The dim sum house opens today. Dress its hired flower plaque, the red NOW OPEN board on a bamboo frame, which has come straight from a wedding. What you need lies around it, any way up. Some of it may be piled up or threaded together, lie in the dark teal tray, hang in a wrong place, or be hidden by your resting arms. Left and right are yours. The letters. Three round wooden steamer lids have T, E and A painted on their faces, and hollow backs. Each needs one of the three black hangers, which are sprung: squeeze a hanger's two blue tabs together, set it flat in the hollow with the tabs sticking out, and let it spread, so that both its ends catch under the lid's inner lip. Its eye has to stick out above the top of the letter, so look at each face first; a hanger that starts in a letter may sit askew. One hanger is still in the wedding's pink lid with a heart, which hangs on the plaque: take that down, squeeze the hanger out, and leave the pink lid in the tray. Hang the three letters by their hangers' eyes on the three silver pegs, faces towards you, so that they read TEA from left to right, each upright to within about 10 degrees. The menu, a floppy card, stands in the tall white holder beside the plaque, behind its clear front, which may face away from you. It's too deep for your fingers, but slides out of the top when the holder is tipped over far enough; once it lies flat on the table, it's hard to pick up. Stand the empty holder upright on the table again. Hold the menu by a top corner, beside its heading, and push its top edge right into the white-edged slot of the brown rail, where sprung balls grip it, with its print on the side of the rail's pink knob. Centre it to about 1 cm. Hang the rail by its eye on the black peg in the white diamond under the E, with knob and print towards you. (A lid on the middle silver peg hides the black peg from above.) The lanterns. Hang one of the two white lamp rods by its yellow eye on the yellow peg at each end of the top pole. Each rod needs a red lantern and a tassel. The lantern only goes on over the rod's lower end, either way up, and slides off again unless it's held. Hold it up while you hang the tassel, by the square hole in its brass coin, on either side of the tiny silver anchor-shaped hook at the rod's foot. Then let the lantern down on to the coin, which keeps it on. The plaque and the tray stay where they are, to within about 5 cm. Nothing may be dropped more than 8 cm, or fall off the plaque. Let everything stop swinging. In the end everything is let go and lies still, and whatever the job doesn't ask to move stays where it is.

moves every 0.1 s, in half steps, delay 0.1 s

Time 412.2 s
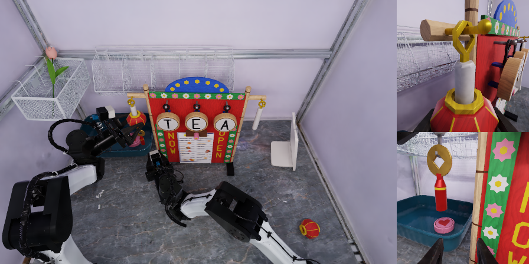C548 R455661371463489592593497537035 L447626383576480562563498422060

R500446488505498507500 L500526502
R500446488505498507500 L500522502
R501450490505498505500 L500518502
R499466492 L500518502502500500490
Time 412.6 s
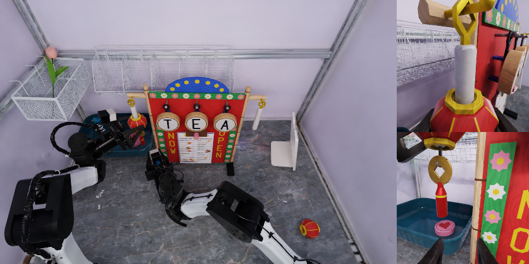C548 R455656370463486592593499538035 L447630383576481562563497422060

R499490496 L500518502
R500510500 L500516502
R500516500 L500510502
R500512500 L500506502
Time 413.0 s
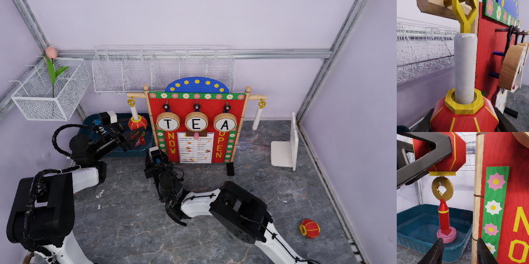C548 R455653369463485592593500538035 L447631383576480562563497422060

R498510502 L498504502
R498510502 L499506504
R498508502 L499506504
R500508502 L500506502
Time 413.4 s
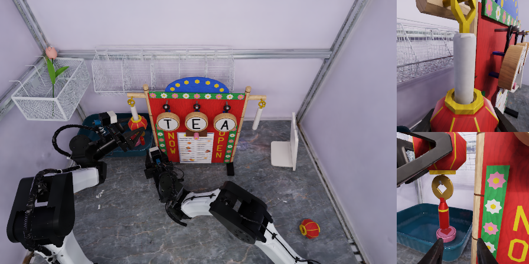C548 R455653369463485592593499538035 L447632383576480562563498422060

R498508502
R498508502
R498508502
R500508502
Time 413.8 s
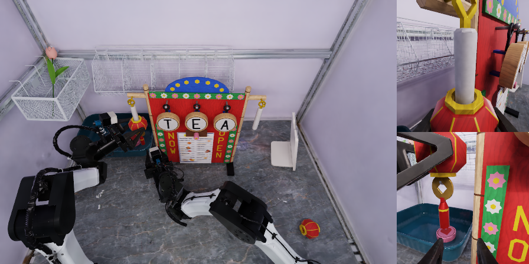C548 R455653369463485592593499538035 L447632384576480562563498422060

R498508500
R498508500
R500506500
R498506500
R522518497493508495500 L498500502498498500521
R545530492484514488500 L500500502498498500521
R591544474471522480506 L485500482502502502516
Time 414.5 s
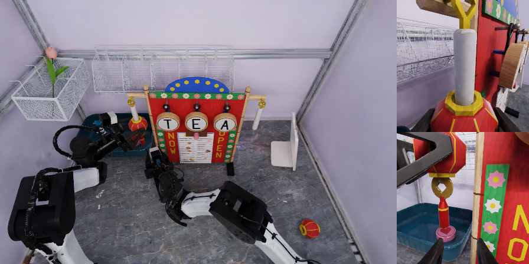C548 R457657369464489593593497536035 L447632384576480562563498422080

R625534457463528477506 L471502464507504505500
R650498443460532485507 L443516451491498493500
R655482439458534491500 L414522449476490483500
R661496434455536492506 L418532463451480464500
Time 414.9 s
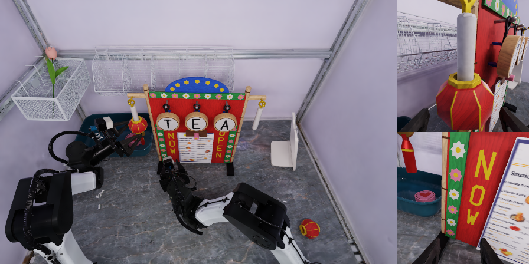C548 R477665362476514596596487525044 L439639379573482566566491425080

R668520429448538491505 L433530479433472451500
R671534424444542491507 L450532487424468444500
R677536418443544496500 L450542491417464439500
R679530417442548504506 L450554491413460439500
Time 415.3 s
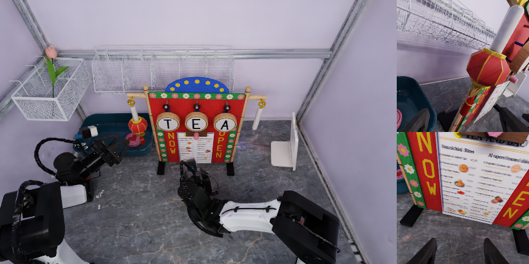C548 R498665352493539592599489513052 L431645375559492580568452445080

R682528415443552510500 L444564487411456439500
R678528415442556516506 L443568481411452441500
R674530416440560522505 L444570475414450445500
R668532413439564528507 L446572471414446447500
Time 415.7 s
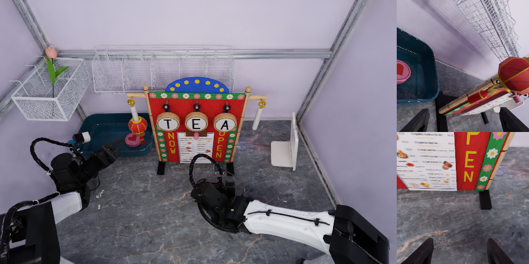C548 R521666343509561579600498491059 L424653372541513590558420486080

R661528410442564532500 L445572467415444451500
R653524409442566536506 L443564463417440455500
R647524407445566538500 L441548466422436460500
R643526408445568538506 L441540464427432467500
